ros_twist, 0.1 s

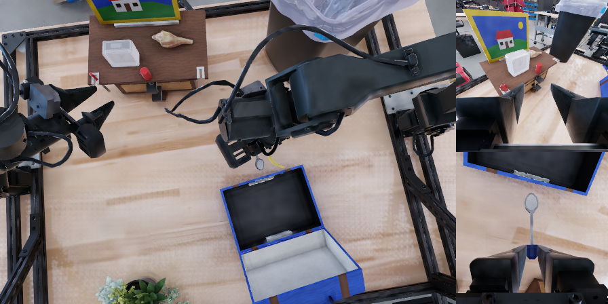R -4 -75 135, 5 22 -97, -37 91 19, 14. L 112 209 166, 57 -69 -45, -74 -67 9, 44. Camera -121 -3 697, 17 -3 -98, -15 -99 0

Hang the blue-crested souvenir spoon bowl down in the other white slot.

right_twist: {linear: {x: 0.156, y: 0.043, z: 0.024}, angular: {x: 0.52, y: -0.95, z: 0.28}}
right_gripper: {position: 0.008}
left_twist: {linear: {x: -0.185, y: -0.191, z: -0.065}, angular: {x: -0.39, y: 0.08, z: 0.19}}
left_gripper: {position: 0.058}
